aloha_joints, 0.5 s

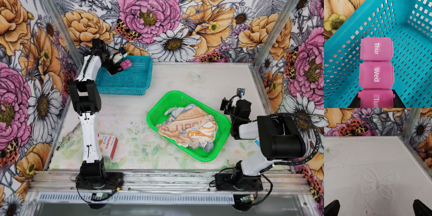R joints 1 90 20 50 12 0, 384 -338 99, 92 -21 -33, -19 -98 7, 92. L joints 5 143 134 -49 25 51, 605 284 107, 50 -39 -77, -75 -64 -17, 33. Camera -183 27 888, 55 1 -84, 1 -100 0
[0.091, 2.501, 2.339, -0.859, 0.440, 0.884, 0.36, 0.009, 1.564, 0.349, 0.865, 0.215, 0.005, 1.00]

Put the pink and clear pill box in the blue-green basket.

[0.086, 2.622, 2.280, -0.700, 0.448, 0.895, 0.30, 0.009, 1.564, 0.349, 0.865, 0.215, 0.005, 1.00]
